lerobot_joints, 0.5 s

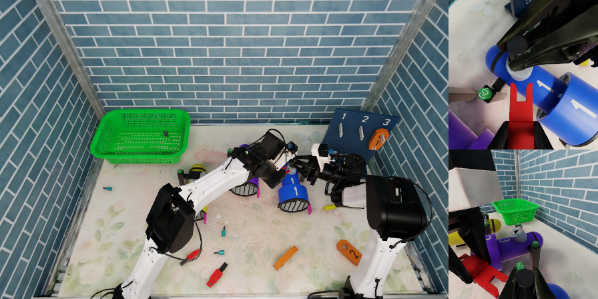R joints -8 115 48 67 -71 0, 430 -199 154, 44 90 0, 90 -44 0, 18. L joints -47 130 118 -41 5 7, 384 -137 138, 34 -51 -79, -83 -56 0, 24. Camera -106 45 886, 63 0 -78, -1 -100 0
{"right_j1.pos": -7.6, "right_j2.pos": 115.1, "right_j3.pos": 48.4, "right_j4.pos": 67.4, "right_j5.pos": -71.2, "right_j6.pos": 0.4, "right_grip.pos": 19, "left_j1.pos": -46.6, "left_j2.pos": 129.5, "left_j3.pos": 117.7, "left_j4.pos": -40.8, "left_j5.pos": 5.4, "left_j6.pos": 6.6, "left_grip.pos": 25}

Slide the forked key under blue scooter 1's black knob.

{"right_j1.pos": -7.6, "right_j2.pos": 115.1, "right_j3.pos": 48.4, "right_j4.pos": 67.4, "right_j5.pos": -71.2, "right_j6.pos": 0.4, "right_grip.pos": 0, "left_j1.pos": -46.4, "left_j2.pos": 132.2, "left_j3.pos": 121.5, "left_j4.pos": -40.9, "left_j5.pos": 6.4, "left_j6.pos": 6.8, "left_grip.pos": 0}
